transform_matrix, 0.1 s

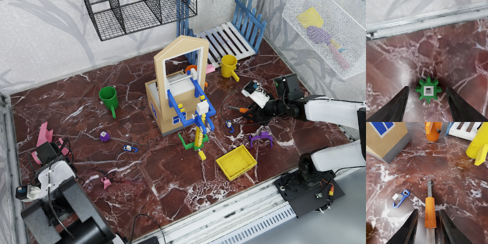R 287 -253 44, 57 36 -74, 52 -86 -2, 40. L 252 438 21, 9 39 -91, 98 -19 1, 70. Camera -105 181 857, 47 -21 -86, -40 -92 0
right matrix: 0.639 0.516 0.571 0.287 0.371 -0.856 0.359 -0.253 0.674 -0.018 -0.738 0.044; gripper: 0.040
left matrix: 0.173 0.981 0.089 0.252 0.898 -0.195 0.394 0.438 0.404 0.012 -0.915 0.021; gripper: 0.070

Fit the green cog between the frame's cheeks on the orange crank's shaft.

right matrix: 0.644 0.514 0.567 0.289 0.380 -0.858 0.346 -0.254 0.664 -0.007 -0.748 0.041; gripper: 0.036
left matrix: 0.187 0.979 0.085 0.252 0.898 -0.206 0.389 0.436 0.398 0.004 -0.917 0.016; gripper: 0.065
